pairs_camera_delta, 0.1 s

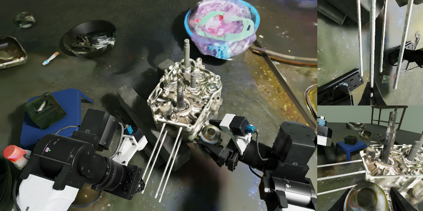R 124 69 535, -79 -34 51, 56 -74 37, 63. L -45 192 507, 51 48 71, 81 1 -59, 5. Camera 738, -8 -58 -81

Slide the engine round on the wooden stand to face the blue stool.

R: position x=-1 y=+8 z=+3 rotation rx=-2.4 ry=-1.1 rz=-1.0 grip=-1 | L: position x=+1 y=+0 z=+2 rotation rx=-0.8 ry=+0.8 rz=-0.3 grip=-5
